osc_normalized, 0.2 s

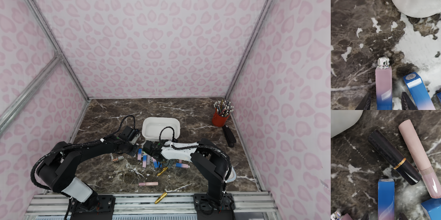R 218 -79 28, 28 -19 -94, -57 -82 0, 37. L 280 132 29, 30 -15 -94, -43 -90 1, 39. Camera -115 -56 885, 64 -1 -77, -1 -100 1

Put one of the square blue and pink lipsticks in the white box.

[-0.002, -0.004, -0.010, 0.000, 0.000, 0.000, 0.20, -0.003, 0.001, -0.013, 0.000, 0.000, 0.000, 0.20]
